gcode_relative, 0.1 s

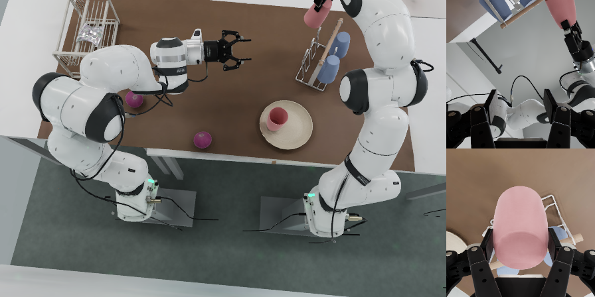R 683 -295 279, -3 12 -99, 67 -73 -11, 65. L 454 -24 284, 11 -99 3, 81 11 57, 61. Camera -217 21 1193, 31 2 -95, 8 -100 1

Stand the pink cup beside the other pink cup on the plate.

T1 G91 G1 X-14.7 Y11.3 Z2.0 A6.5 B-1.2 C1.8 S24.6
T2 G91 G1 X0.0 Y0.0 Z0.0 A0.0 B0.0 C0.0 S61.6
